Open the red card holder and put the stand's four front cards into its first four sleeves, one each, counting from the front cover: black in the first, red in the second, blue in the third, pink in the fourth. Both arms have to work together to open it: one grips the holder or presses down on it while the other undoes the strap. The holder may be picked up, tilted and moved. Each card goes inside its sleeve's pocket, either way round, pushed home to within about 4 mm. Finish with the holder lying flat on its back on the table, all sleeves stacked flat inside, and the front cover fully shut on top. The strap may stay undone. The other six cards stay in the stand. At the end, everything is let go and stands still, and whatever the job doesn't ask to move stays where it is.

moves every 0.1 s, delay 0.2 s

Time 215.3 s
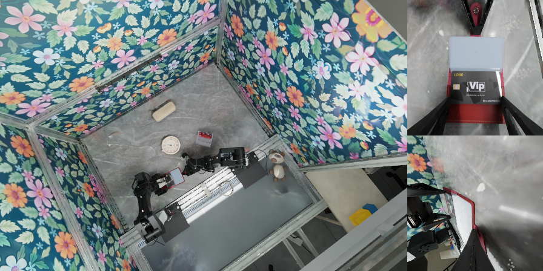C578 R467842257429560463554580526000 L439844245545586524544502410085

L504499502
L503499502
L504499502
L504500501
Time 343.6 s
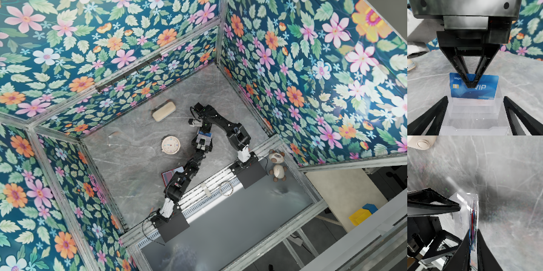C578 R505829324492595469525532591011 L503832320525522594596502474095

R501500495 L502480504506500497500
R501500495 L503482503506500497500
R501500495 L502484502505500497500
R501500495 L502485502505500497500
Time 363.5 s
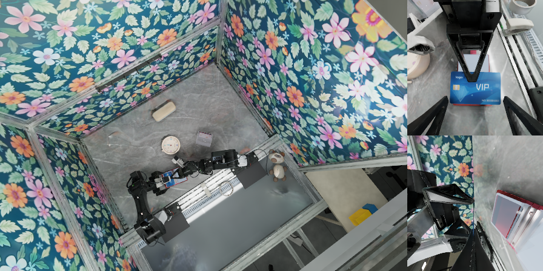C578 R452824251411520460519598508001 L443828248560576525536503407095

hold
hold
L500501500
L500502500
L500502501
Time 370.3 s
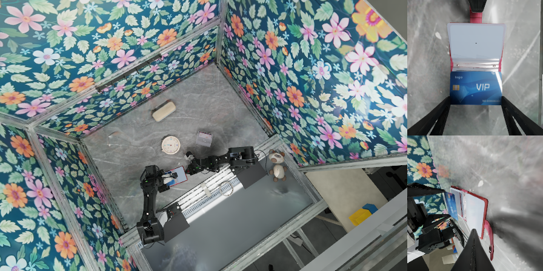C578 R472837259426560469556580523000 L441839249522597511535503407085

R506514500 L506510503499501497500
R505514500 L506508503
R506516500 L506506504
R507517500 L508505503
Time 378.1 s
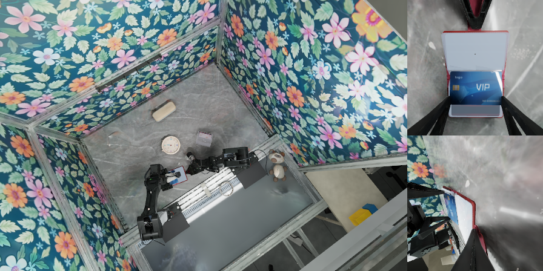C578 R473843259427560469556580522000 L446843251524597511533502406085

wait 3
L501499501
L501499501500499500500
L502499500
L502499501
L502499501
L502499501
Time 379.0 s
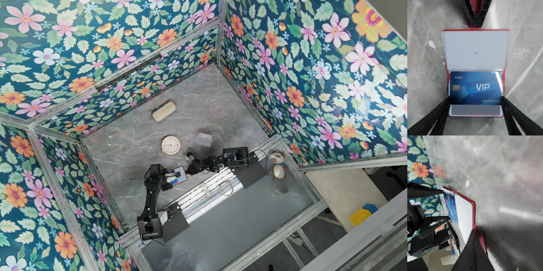C578 R473843259427560469556580522000 L445843251523597511533503406085

L503499501
L503500501
L504499502
L503499502
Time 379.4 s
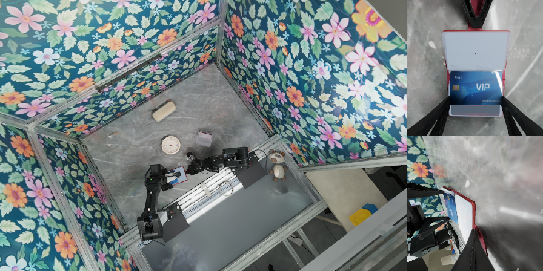C578 R473843259427560469556580522000 L446843251523597511534502406085

L503499502
L503499503
L504499503
L504499504
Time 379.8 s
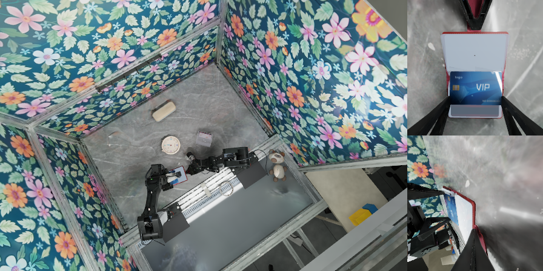C578 R473843259427560469556580522000 L446843251523597510534502406085

L504499504
L504499504
L503499504
L503499504
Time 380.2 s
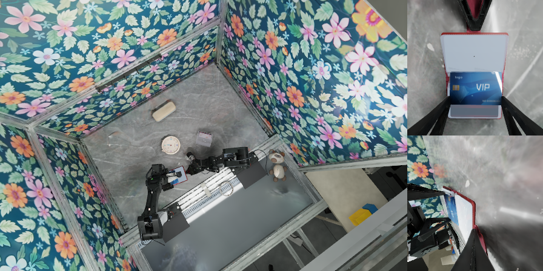C578 R473843259427560469556580522000 L447843251522597510534502406085

L503499504
L503499504
L503499504
L503499504
L503499503
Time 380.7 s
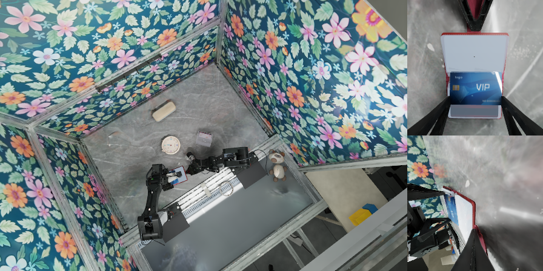C578 R473843259427560469556580522000 L447843251522597510534502406085

L502499503
L502499503
L502500502
L502500502
L502500502
L502500502
L502500501
L502500501
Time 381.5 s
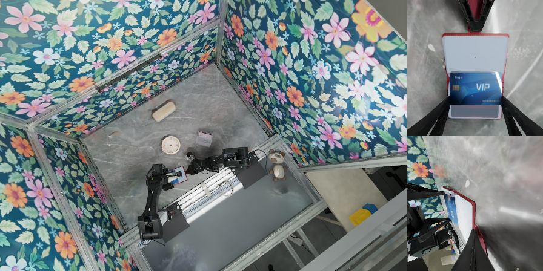C578 R473843259427560469556580522000 L447843251521597510534502406085

hold
hold
hold
hold
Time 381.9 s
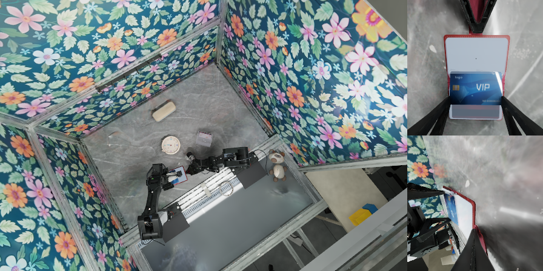C578 R473843259427560469556580522000 L447843251522597511534502406085

L502500500501501497500
L503501500503501493500
L504501501503501491500
L506501500504502489500
L507502500504502492500
L506504499503502495500
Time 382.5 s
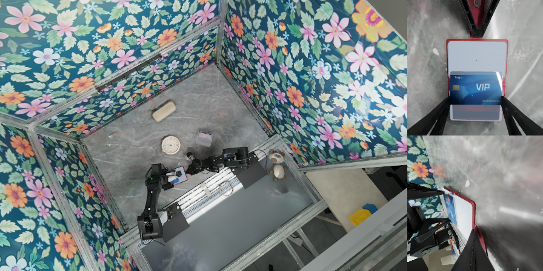C578 R473843259427560469556580522000 L448842252528595512535502406085

L504505498501502497500
L505504498
L505504498501501498500
L506504499
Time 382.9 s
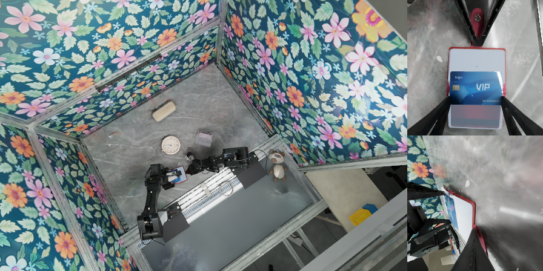C578 R473843259427560469556580522000 L450842253534593515534503406085

L507505499
L507505499500500499500
L505505498
L505506498
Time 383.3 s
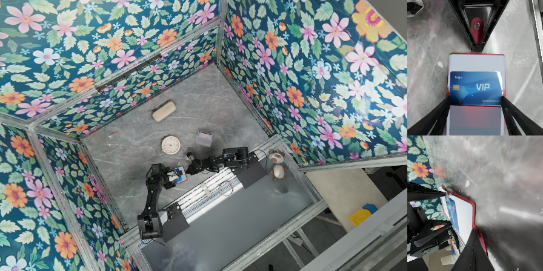C578 R473843259427560469556580522000 L453842254536592516534503406085

L502506497
L500506496
L497506495
L497506495
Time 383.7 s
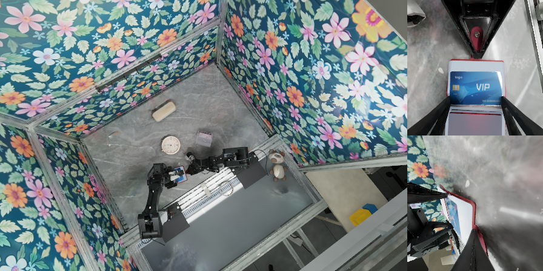C578 R473843259427560469556580522000 L455842255538591516534503406085

L496506495
L496506495
L496505495
L496504496
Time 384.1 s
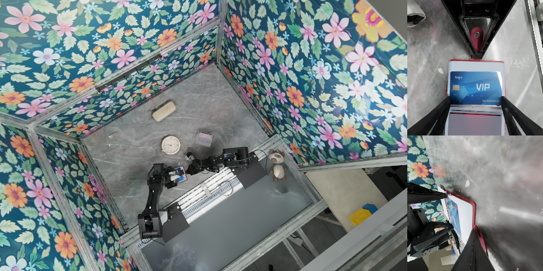C578 R473843259427560469556580522000 L455842255538591517534503406085

L496503496
L496503496
L497502497
L498502498
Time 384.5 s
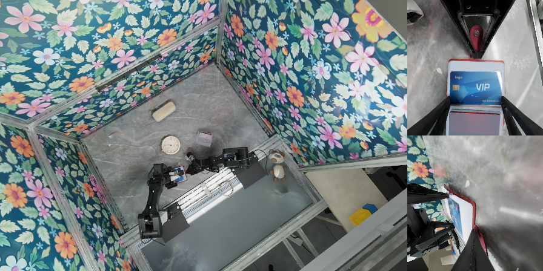C578 R473843259427560469556580522000 L455843255538591517534503406085

L498501498
L498501498
L498501498
hold
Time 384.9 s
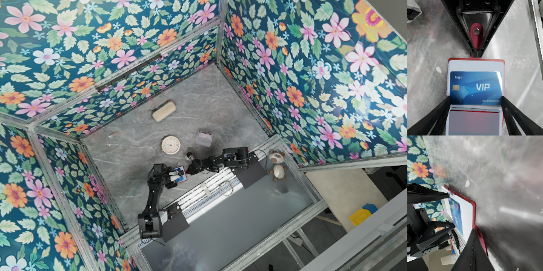C578 R473843259427560469556580522000 L455843255537591517534503406085

hold
hold
hold
hold
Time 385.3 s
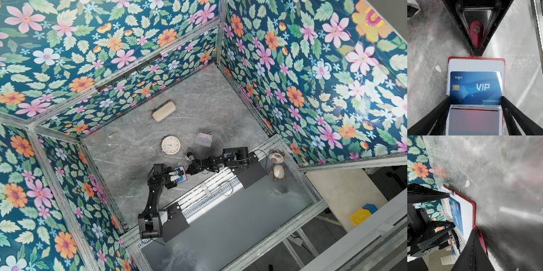C578 R473843259427560469556580522000 L454844254536592516534503406085

R501491500
R503484500
R502482500
R500478501 L501499500501501495500
R495473500499500504500 L500499501502501492500
R493470500499500506500 L501499502503501490500
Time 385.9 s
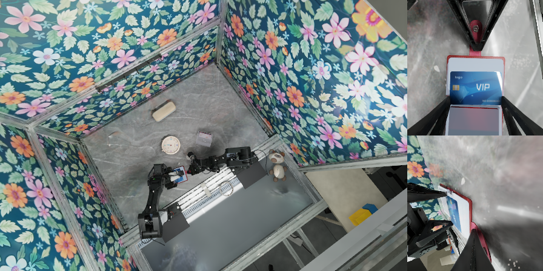C578 R475842259430564469560577523000 L454844254536592516533503406085

R490467500499500508500 L503499503503502490500
R483465499498501515514 L504499504504503487500
R477464498496502521508 L503499504505503483500
R475463498494504526509 L503500504507503479500
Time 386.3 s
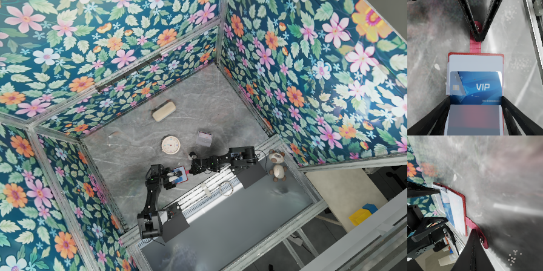C578 R479842259434569469565573523002 L453844253542589517533502406085

R474464498493505528500 L503500504509502476500
R471462498493505529510 L504500504511502475500
R471461498492505530507 L504500503511502474500
R475463499494504525500 L504499503509502482500
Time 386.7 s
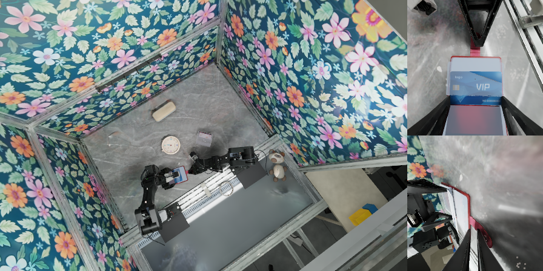C578 R478841259427560468557580519014 L453844254559578520533500405085

R478464499496504521500 L505497503507502488500
R480465499497503517500 L504496502504502495500
R481465499497502516500 L503496502503501496500
R481466499497502516500 L504496502502500495500
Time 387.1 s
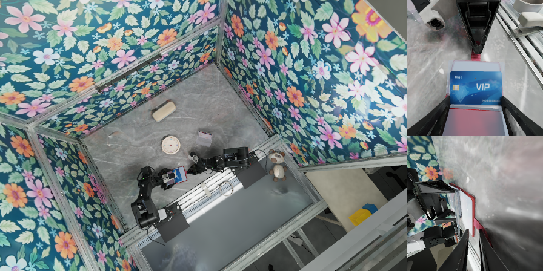C578 R476841259421552468550585515019 L453845254571566524532501405085

R481465499497502516500 L504496502502500495500
R482466499498501516500 L504496502501500495500
R484469498498501514500 L502497502501500497500
R486472498499500513500 L501497502
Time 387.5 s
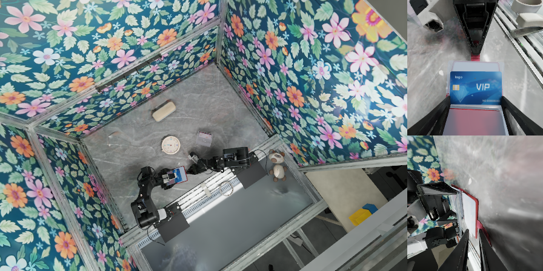C578 R476840259419550469548586514019 L453845254572565524531502405085

R488476499499500511500 L500498502
R490480499500500509500 L499498502
R492485500500500506500 L499499502
R495489500500500504500
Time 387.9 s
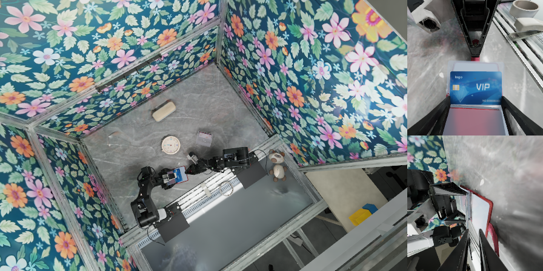C578 R474836259416544469542590513019 L454844254574563525531501405085

R496492500
R498496500
hold
hold
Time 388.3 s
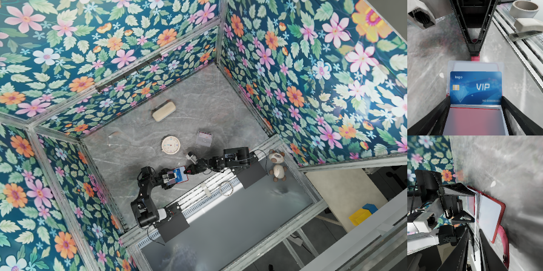C578 R472832259414540469538592512019 L454844254574563525531502405085

R501502500
R501502500
R501502500
R501502500
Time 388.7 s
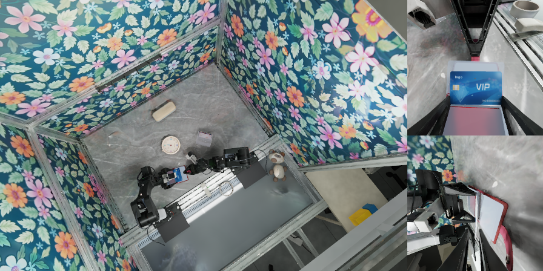C578 R472832259414539469538592512019 L454844254574563525531502405085

R501502500
R501502500
hold
R501502500
R497505499
R495507498
R494508498
R494510497
R494509497
R493507497
R492506498
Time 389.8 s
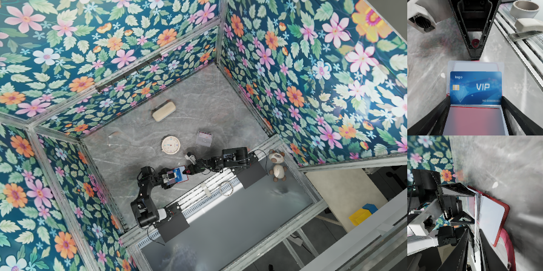C578 R470833258414540469538592512019 L454844254574563525531502405085

R492507498
R493507498
R496506498
R498505499
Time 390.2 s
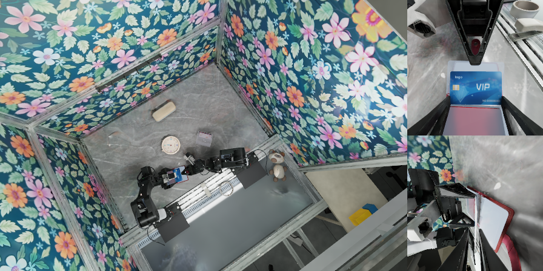C578 R468834257414540469538592513019 L454844254574563525531502405085

R499504499
R499504499
R499505499
R499504500
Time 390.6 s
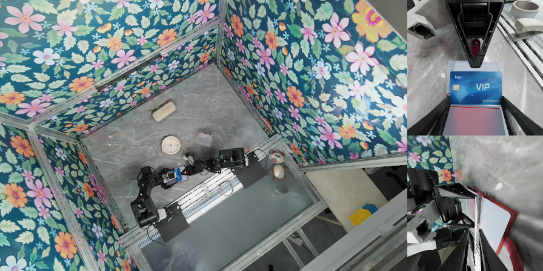C578 R468834257414540469538592513019 L454844254574563525531502405085

R499502500
hold
hold
hold
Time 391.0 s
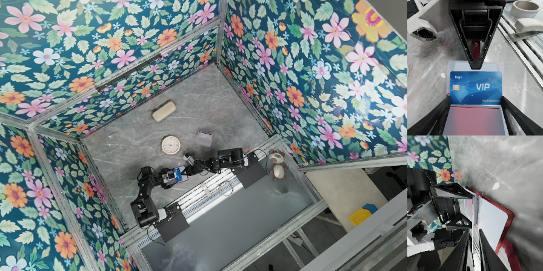C578 R467836257414540469538591513019 L454844254574563525531502405085

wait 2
R501501500499500500495
R501501500500500500495
R501501500500500500494
R501501500500500500495
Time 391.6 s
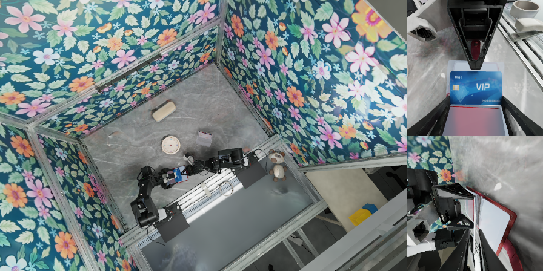C578 R467835257414540469538592512016 L454844254574563525531502405085

R501501500500500500495
R501501500500500500495
R501501500500500500495
R501501500500500500495
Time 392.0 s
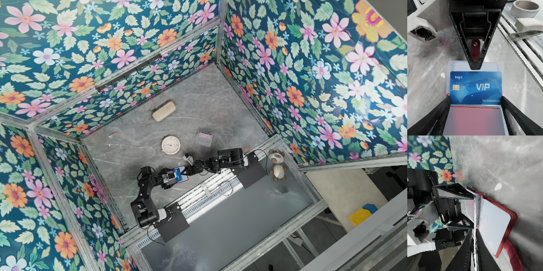C578 R467835257413539469537592512007 L454844254573563525531502405085

hold
hold
hold
R501500500501499500507
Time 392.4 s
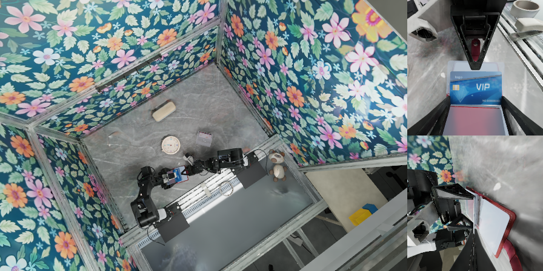C578 R467835257413539469538592511002 L454844254573563525531502405085

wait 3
L500500499500500500514
L500500499500500500510
L500500499500500500507
hold
hold
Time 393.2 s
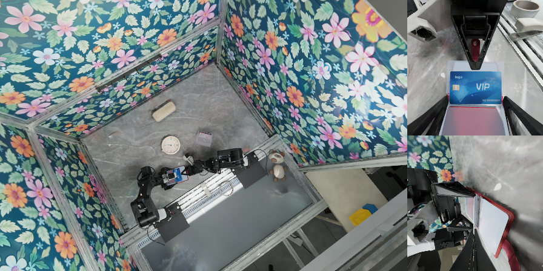C578 R467836257413540469537592513002 L454844254573563525531502405094

hold
L494490497
L487480495
L489481496490489499495
L495486498480480497495
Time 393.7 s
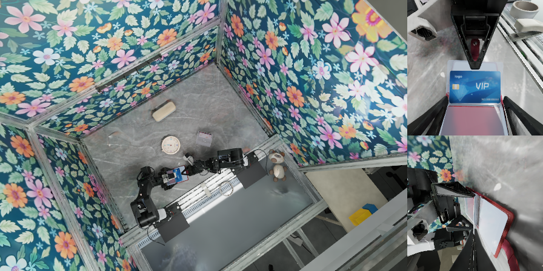C578 R467836257414540469537592513002 L453843254574563525532501405094

L503495496470471495492
L505500496464466494492
L505503497461463494492
L502503501462461494492
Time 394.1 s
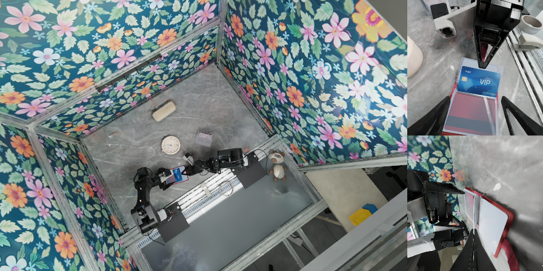C578 R467836257414540469538592513002 L451838254570566528549485414086

L501503503462460495492
L500504502462459495492
L500503503462459496492
L499503504463459496492
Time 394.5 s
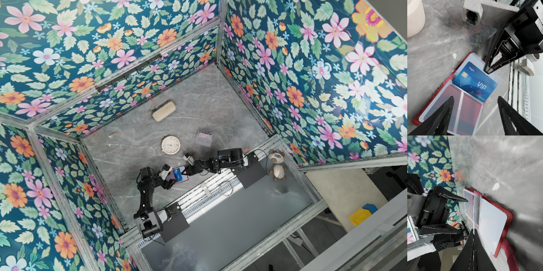C578 R467836257414540469538592513002 L452838254564572525572455447074

L499502505463459497492
L498500506463459497492
L498504506474470499492
L498510505484480500492
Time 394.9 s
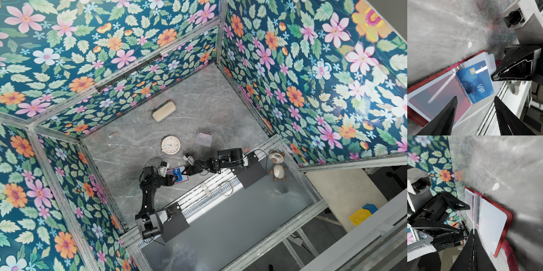C578 R467836257414540469538592512002 L453839254560578520580440496062

L498516504492489501492
L499519505497495501492
L499515504499497501492
L499512503500499502492
